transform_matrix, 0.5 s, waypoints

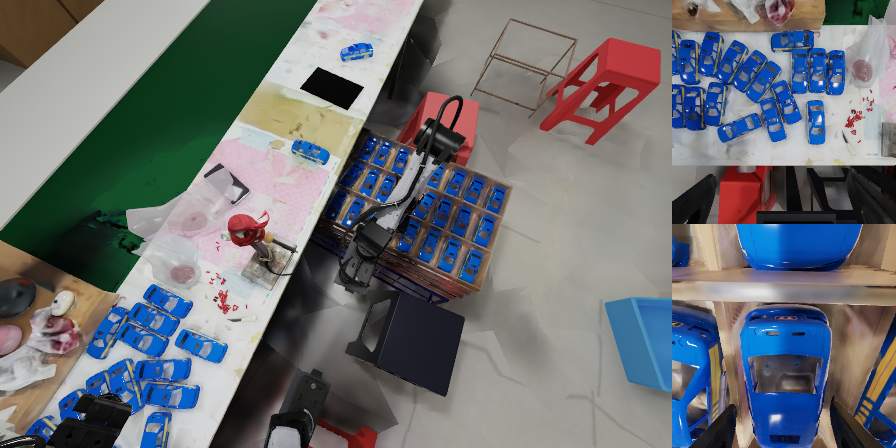R -48 -419 33, 1 1 -100, -100 4 -1, 65. L 272 270 549, 48 -1 -88, 0 -100 1, 92. Camera 0 0 1026, 14 -33 -93, -92 -39 0
right matrix: -0.037 -0.999 0.011 -0.048 -0.999 0.037 0.015 -0.419 -0.015 -0.011 -1.000 0.033; gripper: 0.065
left matrix: 0.877 -0.005 0.480 0.272 -0.001 -1.000 -0.009 0.270 0.480 0.008 -0.877 0.549; gripper: 0.092

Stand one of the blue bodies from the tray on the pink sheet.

right matrix: -0.026 -1.000 0.003 -0.049 -1.000 0.026 0.014 -0.419 -0.014 -0.003 -1.000 0.036; gripper: 0.043
left matrix: 0.877 -0.005 0.480 0.272 -0.001 -1.000 -0.009 0.270 0.480 0.007 -0.877 0.549
